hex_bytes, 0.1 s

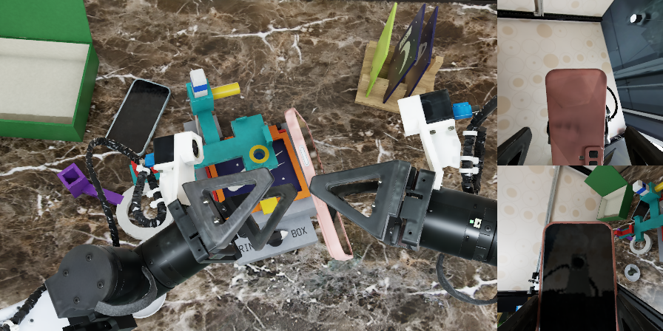R 98 470 180, -90 27 36, 35 91 20, 74. L 41 488 188, 80 -40 45, -34 -92 -22, 93. Camera 850, 3 92 40, 100 -4 0

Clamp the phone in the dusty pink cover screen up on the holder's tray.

81481B8108157F67C7A5E84A7F276D8AE81780F000
